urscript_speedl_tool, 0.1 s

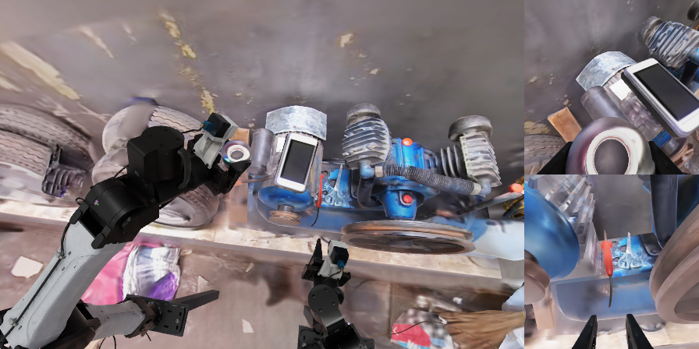R 116 666 68, 12 38 92, 97 14 -19, 28. L -90 453 235, 60 53 59, 69 3 -72, 67. Camera 1580, -7 92 38, 100 7 0

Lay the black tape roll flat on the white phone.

speedl(in_tool([0.000, 0.000, 0.000, 0.00, 0.00, 0.00]), a=5) # right
rq_move(181) # right
speedl(in_tool([0.032, 0.101, 0.092, -0.03, 0.01, 0.01]), a=5) # left
rq_move(134) # left
